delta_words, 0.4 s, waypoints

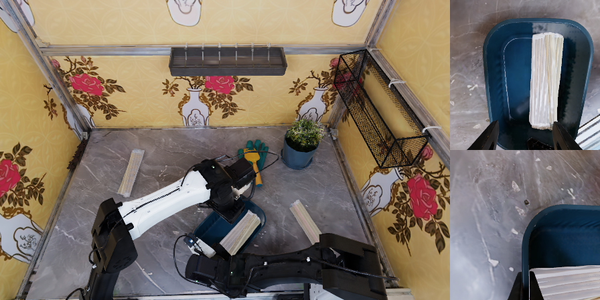R -58 825 255, -37 75 55, 68 -18 71, 5. L 11 739 360, 12 98 12, 76 -1 -65, 55. Camera 882, 0 77 64, 100 0 0

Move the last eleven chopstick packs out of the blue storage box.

R right 2 down 1 tipnear 1 tipright 1 close 5 L right 32 up 4 near 18 cw 2 tipright 3 close 1
